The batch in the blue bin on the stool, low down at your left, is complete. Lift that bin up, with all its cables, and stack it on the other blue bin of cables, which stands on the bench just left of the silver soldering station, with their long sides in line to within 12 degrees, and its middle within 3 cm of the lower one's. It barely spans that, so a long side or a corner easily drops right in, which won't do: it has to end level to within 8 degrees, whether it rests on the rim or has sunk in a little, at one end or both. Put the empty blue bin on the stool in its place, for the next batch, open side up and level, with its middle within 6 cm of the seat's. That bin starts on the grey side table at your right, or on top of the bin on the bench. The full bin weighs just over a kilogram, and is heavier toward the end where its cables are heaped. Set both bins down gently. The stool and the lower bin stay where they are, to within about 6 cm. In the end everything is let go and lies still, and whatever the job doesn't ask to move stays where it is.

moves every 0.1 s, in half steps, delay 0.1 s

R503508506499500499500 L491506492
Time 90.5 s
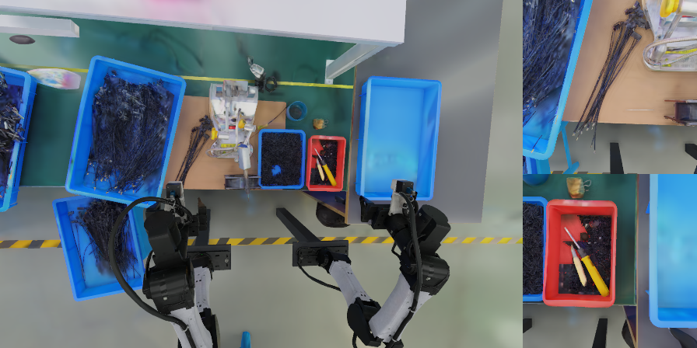C600 R612699213499587549600502498092 L475699215500587549600501498092

R505516510497500497500 L483512484499498501500
R513538524491502495500 L458526460496496504500
R520554538488502492500 L440530441497496506500
R526572549484502488494 L428532427497498509494
R530582553481502485494 L428534427497502509494
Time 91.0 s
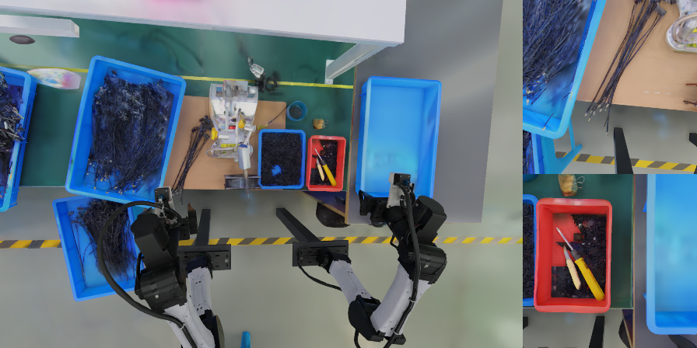C600 R615707218502589545600499497089 L464708206495591541600502506089

R533586553480504484494 L431536430497506509495
R533586553481504482500 L434538433497508509500
R534586551481504482495 L436538437497508509500
R534584551481502482500 L436538437499510510500
R534586551481502482495 L432542436499510510494
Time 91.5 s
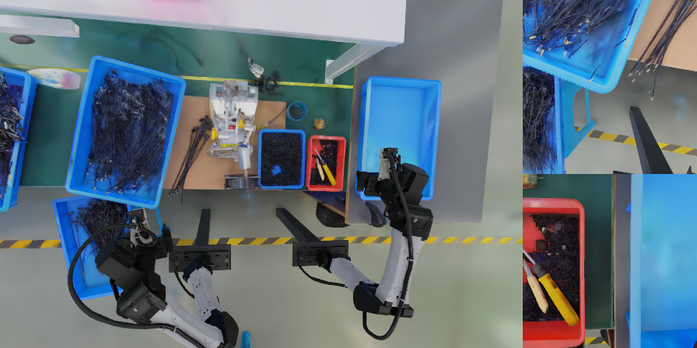C600 R620723229510594534599491496081 L449717191491594534599506512085

R533586550481502482500 L431546433496510510494
R530580547481502482500 L432554436495510511495
R528570543483502484500 L433564440495510511500
R525550540490502485500 L439578445493510507500
R523528543497502486500 L445588448493508504500
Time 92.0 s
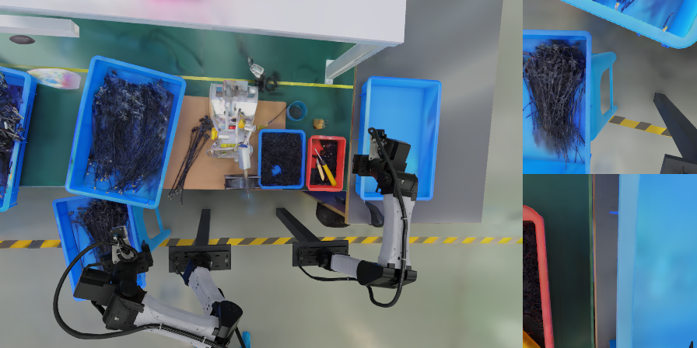C600 R626743237519597518598482497078 L433730176484595528598512515077

R517508538502500489500 L453598456493508504500
R512500534503500491500 L459602462493506504500
R509492525504500493500 L471606470493506504500
R506488522505500494500 L477608472493504504500
R503488517506500497500 L488606478493502502500
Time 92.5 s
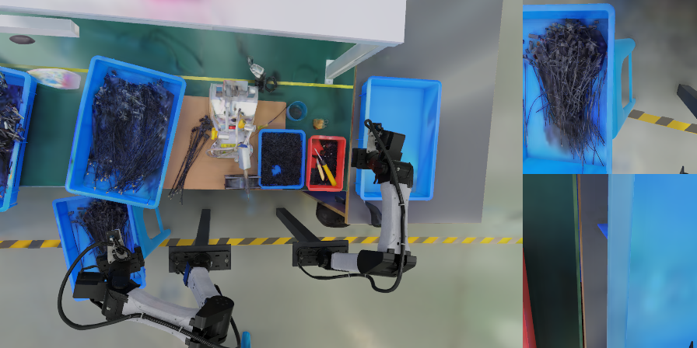C600 R628747241523596515597477497078 L422752167479595524597518514077

R503488517506500497500 L492604482494502500500
R502488518506500497500 L495598485
R502488518506500497500 L498596487496500499500
R502490513 L498592490
R502496507 L498590490496500499500
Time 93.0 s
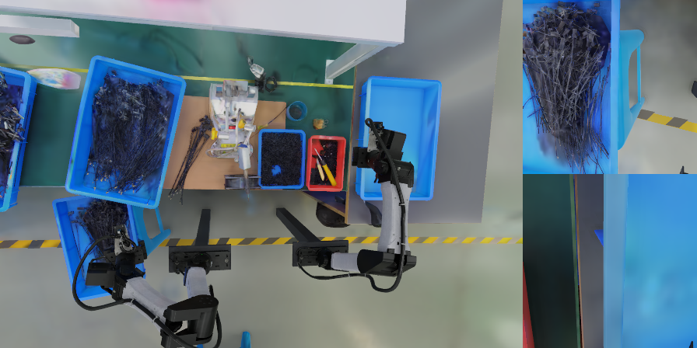C600 R629746242524596516597477497078 L420774165477595521597521512077

R502498504 L498588490496500499500
L500586489494500500500
L500584489
L501584487496498499500
L500584489
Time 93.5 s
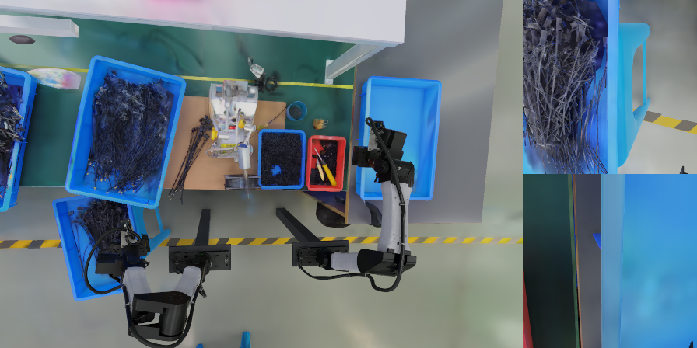C600 R629746243524596517597476497078 L418795164474595518596524512077

L501586487496498499500
L501582490
L502578489
L501564490497500500500
L497552492
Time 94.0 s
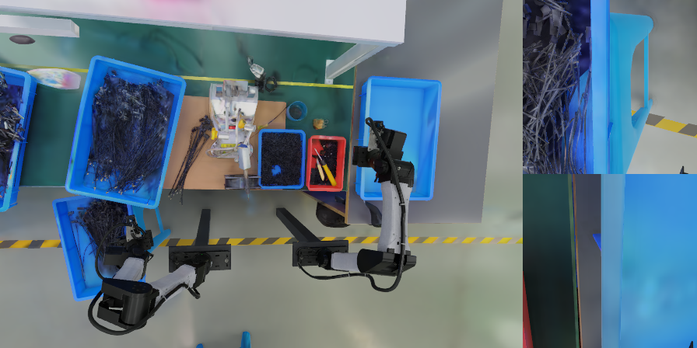C600 R629746243524596517597476497078 L418810162474595516596524512077

L494534495
L493524496
L486510498
L482502499
L479498499
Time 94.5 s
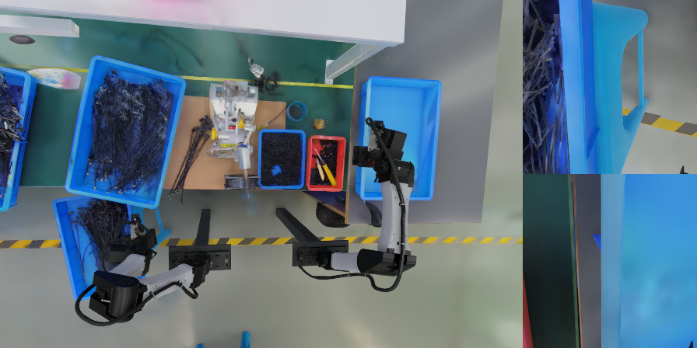C600 R629746243524596517597476497078 L420817162476596515597523511077

L479498499
L479498499
L480498501
L482498502
L487500502
L493500502
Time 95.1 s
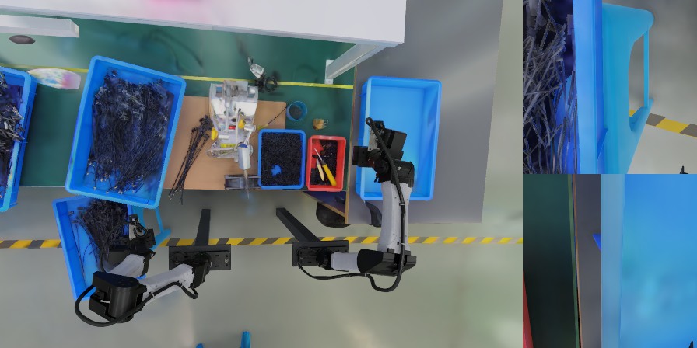C600 R629746243524596517597476497078 L417816161474595515596525512077

hold
hold
hold
R507526504 L482524505500500500475
R516550509 L463546507500502500475
R516558498 L468546505500502500488
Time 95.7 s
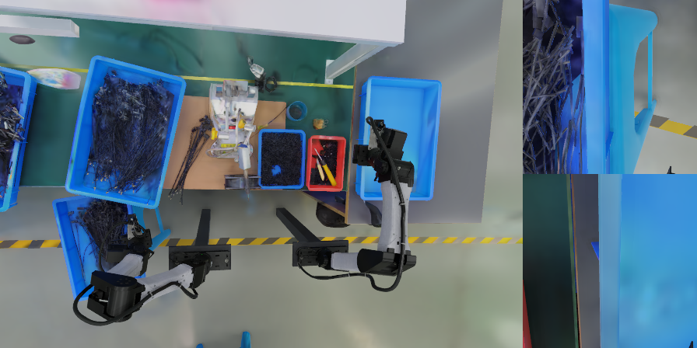C600 R630746247525594522597475495078 L414820162473595515596525512053

R515578484487500502500 L478550506500502500488
R518582484487500502500 L483554509501500499488
R519572482489500503500 L489552509500500497495
R518568478487500502478 L495544509500500497494
R516560480490498502478 L493536510500500500494
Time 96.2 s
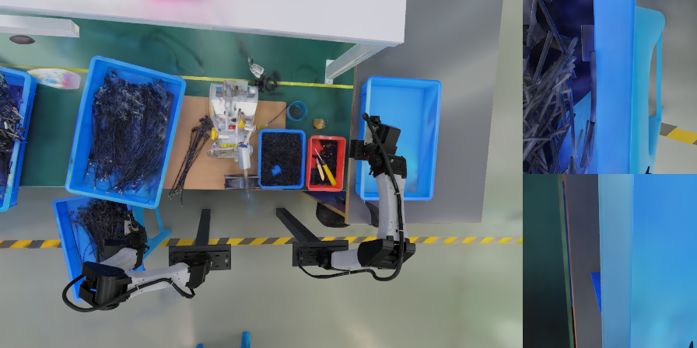C600 R632758249525594521597475494066 L409831163474595515596525511038

R515556481490498502489 L493534510
R513552477489498503500 L497530509
R512546476489498503500 L500522508
R509540476490498502479 L499518510
R508538477490498502479 L500516511
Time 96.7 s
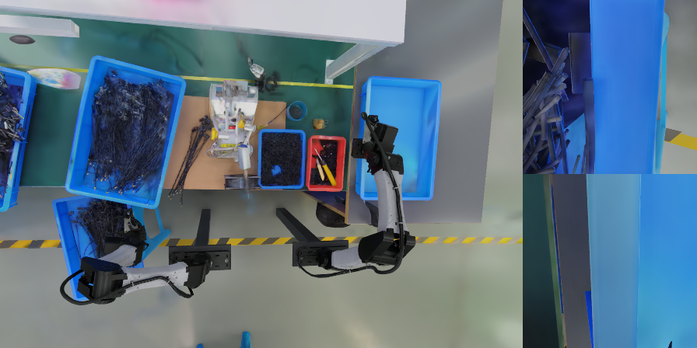C600 R633763250526594521597475494050 L407836163473595515596525511035

R508540477489498503490 L500518511
R509542476489498503500 L502518510
R509540476492498503500 L507522510
R508532474492498503500 L507522510
R506528473489498503500 L507522510
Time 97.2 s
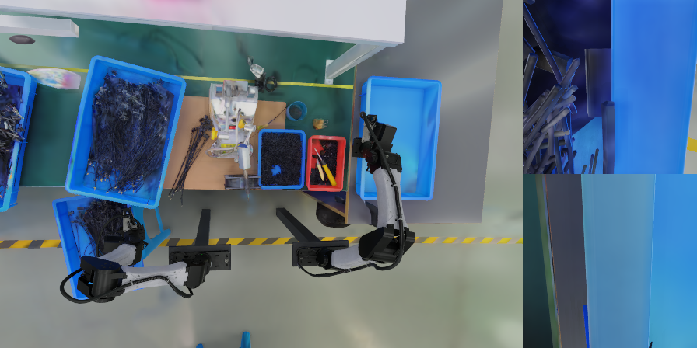C600 R634766251526594521597475494035 L406837163472595515596527511035

R505524474489498503500 L507522510
R505524474492498503500 L507522510
R503520476492498503500 L507522510
R505520474492498503500 L507522510
R502514480493498502500 L507522510
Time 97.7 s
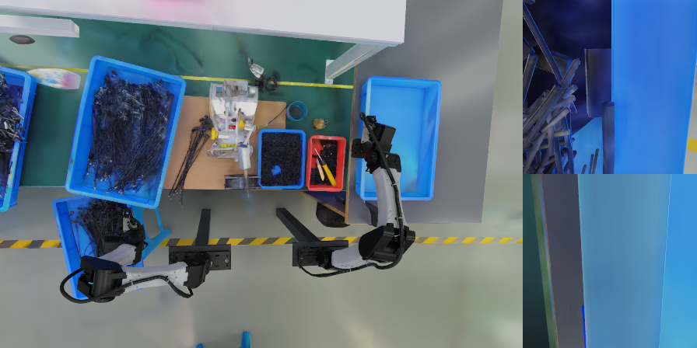C600 R635768249526595519597475495035 L406837163472595515596527511035

R500510486 L507522510
R498504493 L507522510
R498502496 L507522510
L507522510
L507522510
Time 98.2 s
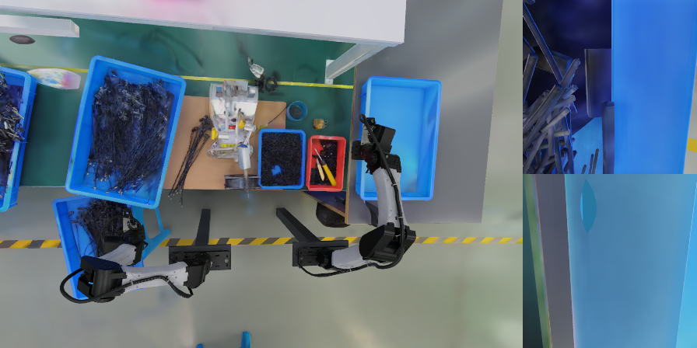C600 R635770247525595517597475496035 L406837163472595515596527511035

L507522510
L507522510
L507522510
R500498500501500501488 L509520508500500494483
R500498500501500501488 L509516508500500494483
R500498500500500500494 L507516507500500497486
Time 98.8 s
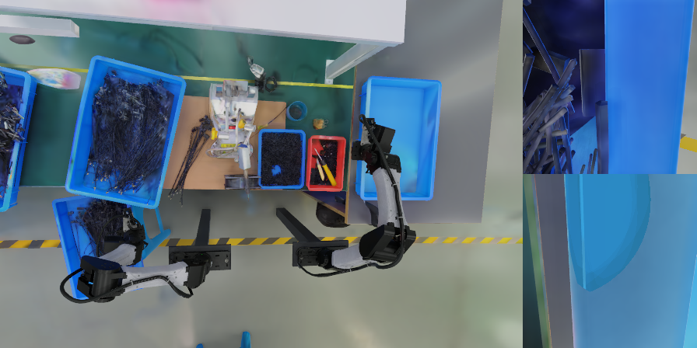C600 R635770247525595517597475496027 L406837164472595516596527510029

R500496503 L512514508498498496494
R500500500 L500500500500500500500
L500500500
L501500501
L504498501500500500514
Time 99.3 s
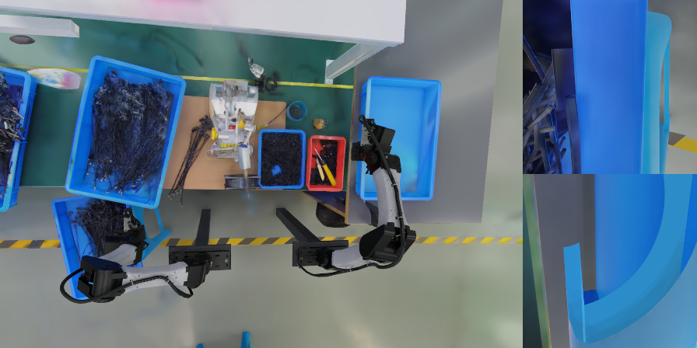C600 R635770246525596516597475496024 L407837164472595516596527510022

L504496501
L506496503500500500494
L507496501499500499487
L507498501500500497494
L506496500
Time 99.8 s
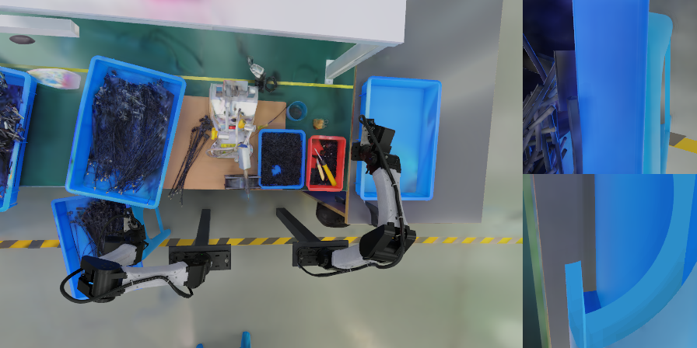C600 R635770247525595516597475496024 L407837164472594517596527510022

L506496500
L504496501
L504500501
L501504501
L499508504
L499512504
L497512503
L499512501
L499512501
L500512503
L500512503
L500500500
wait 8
L497498500500500503500
L497494500
R500498500500500500476 L500496500500500500478
R500498500500500500476 L500496500500500500478
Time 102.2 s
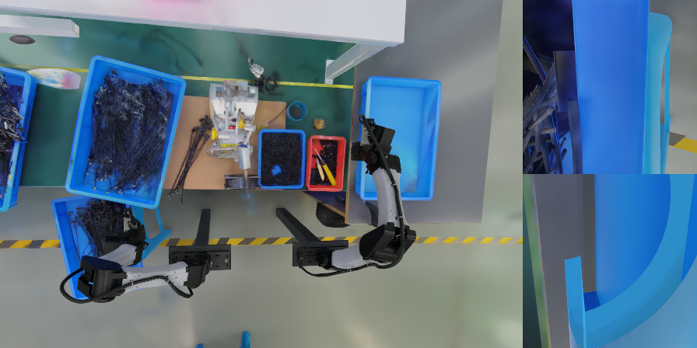C600 R635770247524596517597476496017 L407837164472595517596527510017

R503500500499500499491 L497492500500502503490
R500500500500500500491 L500500500
R500500500500500500491
L500500500500500500514
hold
L500500500500500500496
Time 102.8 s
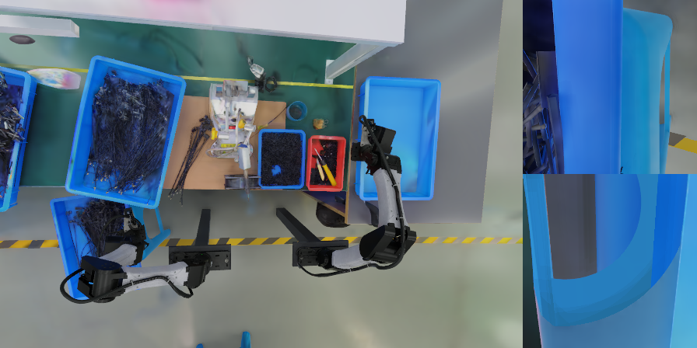C600 R634770246522596517598478496010 L407836164472594517596527510018

L500500500500500500487
L500500500500500500495
hold
hold
L500500500500500500489
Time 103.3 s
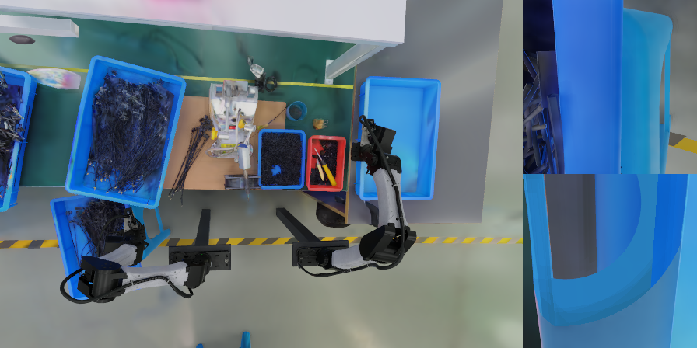C600 R634770246522596517598478496010 L407836164472594517596527510011

L500500500500500500489
L500500500500500500490
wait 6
R500482500 L500480500
R501464499 L499462499
R501436496 L497434494
R506410497503500494491 L494410492
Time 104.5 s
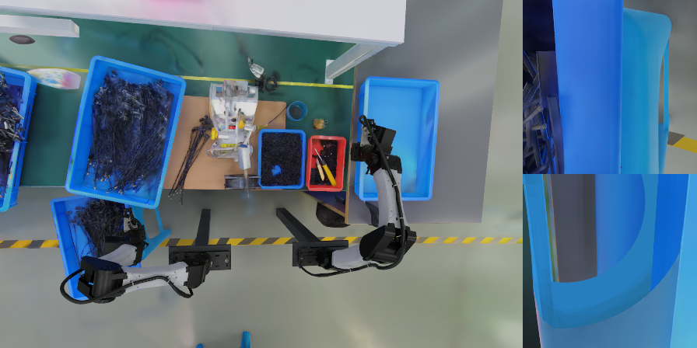C600 R633770245520597515598480496010 L407835164473595516596525510011

R507380504510500493491 L485394486502500507490
R512356508515502490491 L468384484503500514490
R518376519519502485491 L447404492504502523490
R524398533525502482491 L431424501504502528490
R521432525518502487489 L418438508502504532490
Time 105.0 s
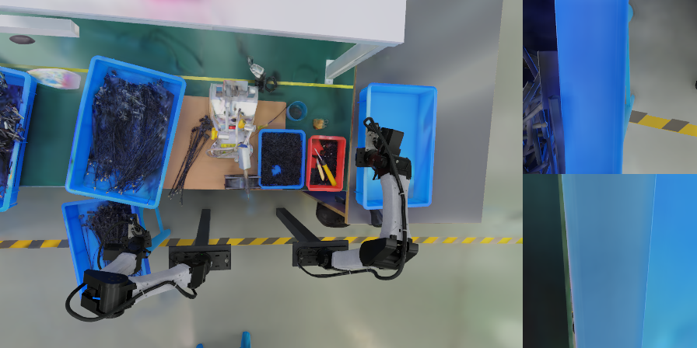C600 R632756241520597512598480498012 L417825160486598514598513512011

R516454518512502490489 L418440511502506532490
R516454518512502490489 L418440511504506531490
R516456518512502490490 L418440511504506531490
R515456517511502491490 L422444509504504531490
R515460517511502491490 L435454508504502525490
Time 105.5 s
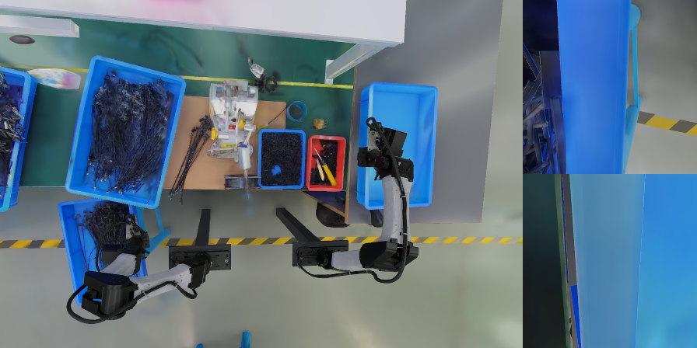C600 R632755242520597512598480498012 L414823160482597515598517510011

R513466512508502491490 L453468506503500517490
R511478505505502491490 L476482502502500510490
R510488501503502494490 L487494502
R507496498 L492498500
L493498502
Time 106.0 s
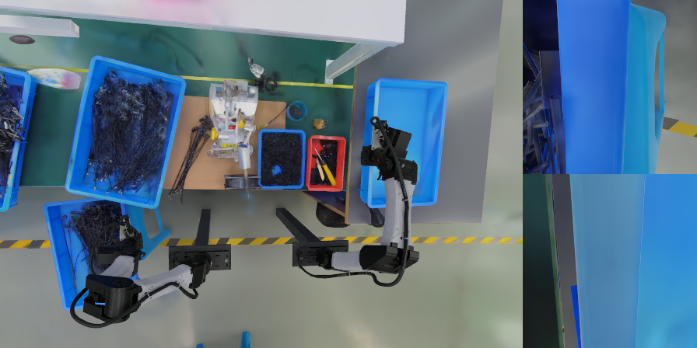C600 R634750244523596517597477496012 L408818161474595516596525510011

L493498502
L494498503
L496498502
L496498502
R502522504498500496490 L496498502
R506542508497502492490
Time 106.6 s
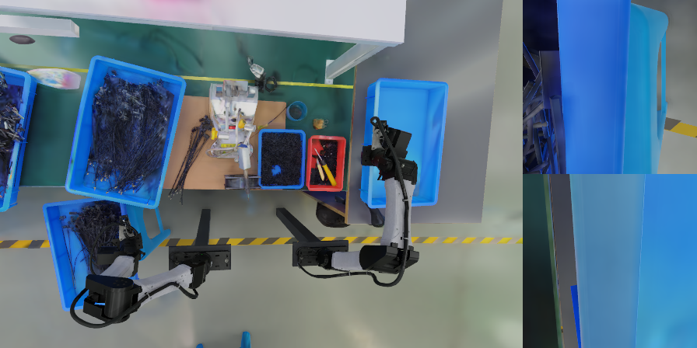C600 R634750244524596517597476496012 L408818161473595516596526510011

R507544504494502492490
R503564491486502495490
R498580484481502496490
R498590487481502496490
R495594485480502498490
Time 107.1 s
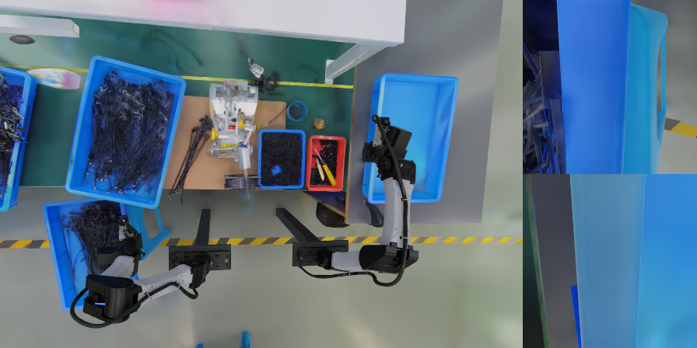C600 R637750248530593522595471493012 L408818161473595516596526510011

R494592480477500501490
R495588479477500501490
R497582480480502501490
R497580480482500499490
R494580478480500501490
